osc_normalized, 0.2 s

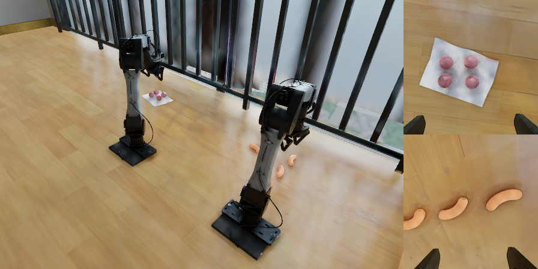R 338 -263 124, 1 0 -100, 97 -25 1, 71. L 351 582 160, 39 5 -92, 15 -99 0, 92. Camera -545 -564 788, 61 54 -58, 67 -75 1

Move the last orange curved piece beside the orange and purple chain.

[0.021, 0.175, -0.039, -0.001, 0.006, -0.008, -0.43, 0.000, 0.000, 0.000, 0.000, 0.000, 0.000, -1.00]
